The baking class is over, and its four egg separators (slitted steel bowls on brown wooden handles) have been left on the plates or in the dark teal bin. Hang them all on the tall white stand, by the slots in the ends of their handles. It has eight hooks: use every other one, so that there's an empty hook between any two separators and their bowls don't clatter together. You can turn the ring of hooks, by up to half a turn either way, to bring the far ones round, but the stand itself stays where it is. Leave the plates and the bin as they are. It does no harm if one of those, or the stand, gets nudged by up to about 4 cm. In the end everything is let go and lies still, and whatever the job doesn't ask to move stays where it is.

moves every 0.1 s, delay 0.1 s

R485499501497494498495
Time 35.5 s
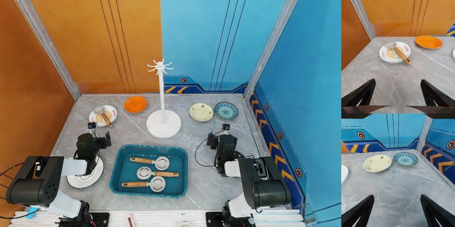C550 R568696378516540590599498484092 L404695380491541591600505508093

R469498502494488496495
R466496503493487496490
R462488505494485495490
R460486505494484494490
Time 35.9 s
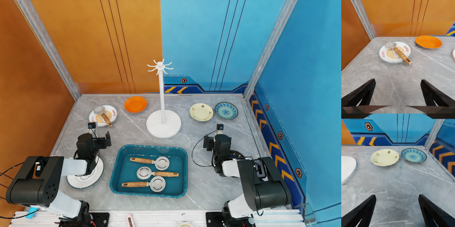C550 R559698378507547588600494495080 L404695380491541591600505508093

R465489503494485494490
R463492499492484494490
R461493497491483493490
R465492497493485494490
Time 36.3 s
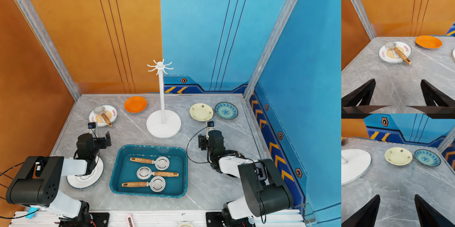C550 R548697378496554584599489512065 L404695380491541591600505508093

R463491495493484494490
R462492492492483493490
R467491493494485494490
R464488491494484494490
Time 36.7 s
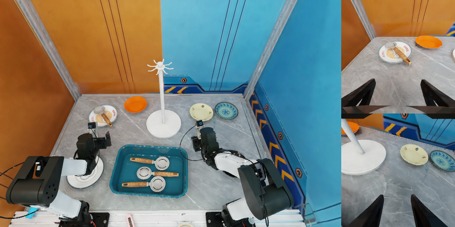C550 R536697376485562577594485529050 L404695380491541591600505508093

R463490488492483494490
R467489489494485495493
R466489487493484494500
R465493483492483493500
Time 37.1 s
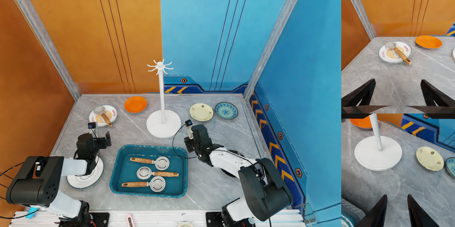C550 R525695373478568570588483544040 L404695380491541591600505508093

R469493485493485494500
R467494483492483494500
R467498480490482493500
R471499481491484493500
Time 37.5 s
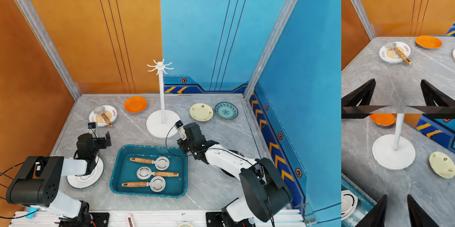C550 R515693368471574561579483559040 L404695380491541591600505508093

R469499478490483493500
R469499475490482492500
R474499478491485493500
R472499475490483493500
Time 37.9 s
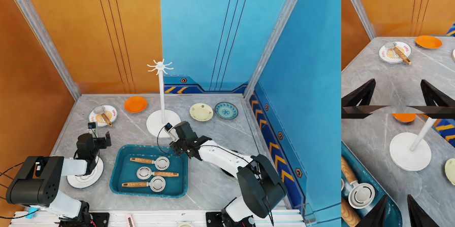C550 R504692362466580549566483573040 L404695380491541591600505508093

R472500471489482492500
R475500475491484493500
R474499471490483493500
R475499468490482492500
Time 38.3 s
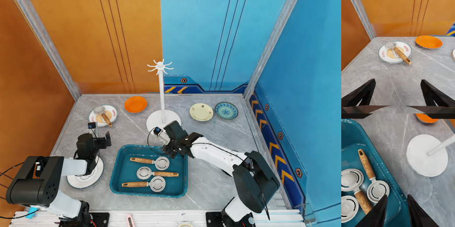C550 R495692356464585537553486583040 L404695380491541591600505508093

R478499472491484493500
R476499468490482492500
R477500465489482491500
R480500469490484492500
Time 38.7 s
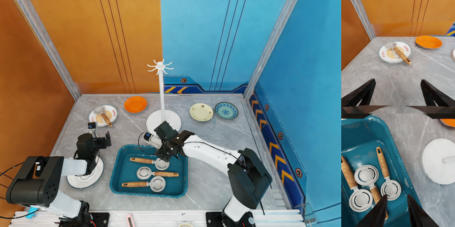C550 R486691348464590525538490592040 L404695380491541591600505508093

R480501465490483492500
R481502462489482491500
R484501467490484492500
R482502464489482492500
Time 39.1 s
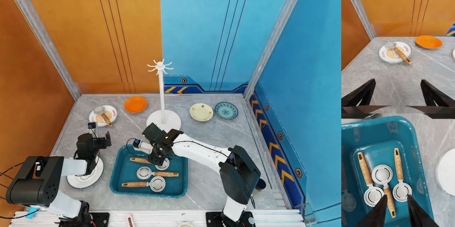C550 R479691340466593514524494597040 L404695380491541591600505508093

R485502464489483492500
R486503465490484492500
R488505466491485493500
R493506470492487494500
